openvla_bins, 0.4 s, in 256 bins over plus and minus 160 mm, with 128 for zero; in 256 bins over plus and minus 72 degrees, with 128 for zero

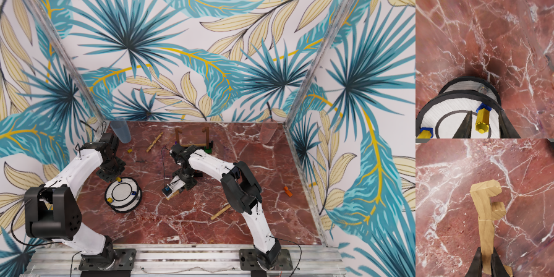R -126 235 894, -32 74 59, -73 -59 36, 11. L -410 169 872, -16 53 84, 53 -67 52, 30. Camera 911, 2 -63 -78

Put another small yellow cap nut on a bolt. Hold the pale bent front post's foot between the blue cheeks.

135 119 127 110 129 151 0 128 127 127 127 103 88 83
